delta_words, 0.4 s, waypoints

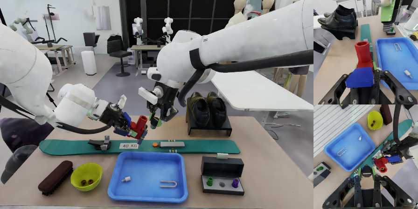R -5 380 576, -31 95 0, -74 -24 63, 34. L -100 482 647, 81 59 3, 4 0 -100, 45. Camera 590, 0 47 88, 100 0 0

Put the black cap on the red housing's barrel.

R left 26 up 21 away 73 tipnear 4 cw 7 tipleft 7 close 34 L right 0 close 40
